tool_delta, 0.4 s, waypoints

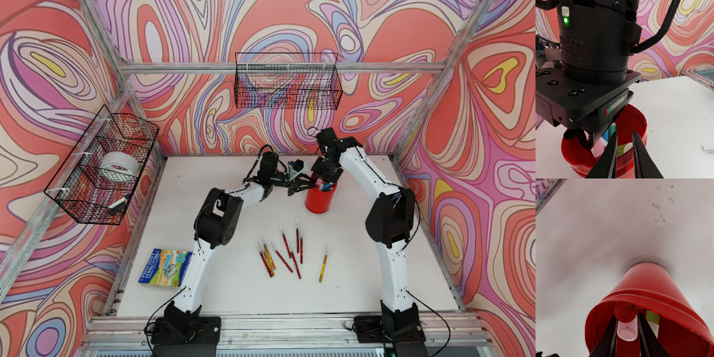R 211 740 607, -6 96 29, 83 20 -51, 20. L 169 714 563, 99 8 -9, -10 9 -99, 15. Camera 881, 0 77 63, 100 0 0

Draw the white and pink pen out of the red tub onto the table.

R504499423507511476496 L470504502501495491499
